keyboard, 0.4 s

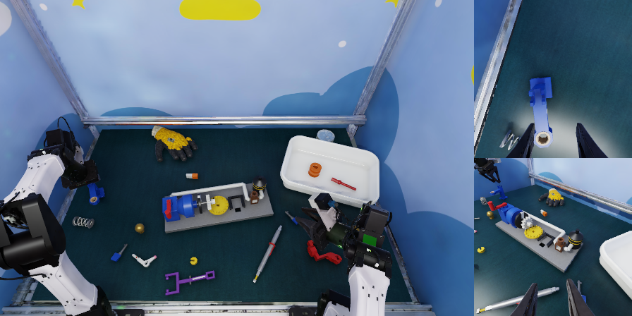R 183 682 354, -67 36 65, 69 -1 72, 28. L -499 760 528, -8 92 37, 94 -6 34, 43. Camera 883, 0 77 64, 100 0 0

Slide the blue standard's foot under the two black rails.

R> f1 L> a7 f11 w4 k1 q2 j1 x1
